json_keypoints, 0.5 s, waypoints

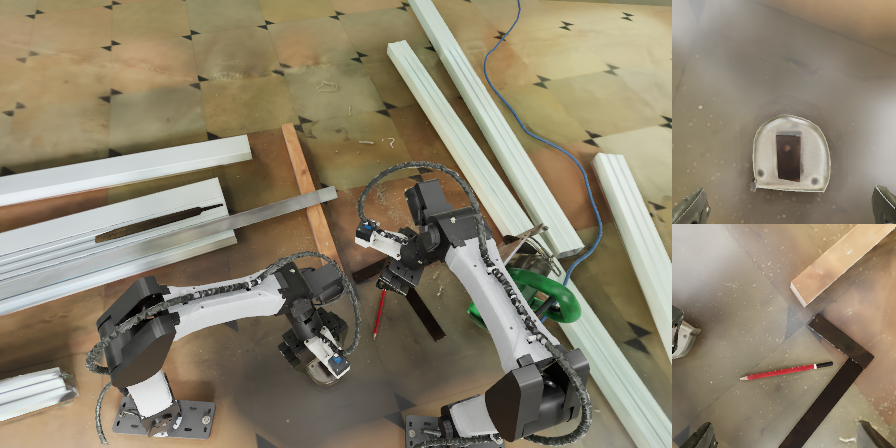R 276 -142 215, 15 40 -91, 94 -35 0, 80. L 128 -19 89, -31 -31 -90, -67 75 -2, 91. Camera -113 -47 949, 55 2 -83, 6 -100 2
{"right": {"points": [257.9, -189.3, 323.8, 228.9, -124.4, 215.1, 322.3, -159.0, 215.1]}, "left": {"points": [165.3, 17.9, 196.4, 90.8, 22.2, 87.4, 164.4, -60.3, 89.9]}}

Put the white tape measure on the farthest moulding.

{"right": {"points": [257.8, -189.3, 323.6, 228.4, -124.2, 214.9, 322.4, -159.0, 214.8]}, "left": {"points": [163.5, 13.4, 183.7, 84.9, 19.7, 77.6, 156.6, -65.2, 77.6]}}
